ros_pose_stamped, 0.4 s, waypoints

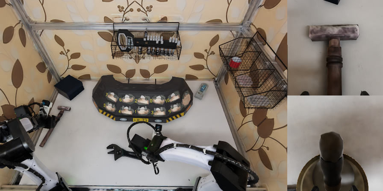R 200 -109 75, 50 -11 -86, -21 -98 0, 32. L 385 470 48, 68 -14 -72, -18 -98 2, 52. Camera -133 -55 881, 64 1 -77, 1 -100 0
right_pose: {position: {x: 0.2003, y: -0.1087, z: 0.0754}, orientation: {x: 0.959, y: -0.103, z: 0.262, w: 0.030}}
right_gripper: {position: 0.0316}
left_pose: {position: {x: 0.3846, y: 0.4699, z: 0.0482}, orientation: {x: 0.923, y: -0.083, z: 0.373, w: 0.042}}
left_gripper: {position: 0.0520}

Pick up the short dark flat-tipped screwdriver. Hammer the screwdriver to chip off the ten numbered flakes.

right_pose: {position: {x: 0.2111, y: -0.1085, z: 0.0544}, orientation: {x: 0.958, y: -0.098, z: 0.269, w: 0.023}}
right_gripper: {position: 0.0318}
left_pose: {position: {x: 0.3836, y: 0.4703, z: 0.0248}, orientation: {x: 0.920, y: -0.090, z: 0.380, w: 0.034}}
left_gripper: {position: 0.0464}
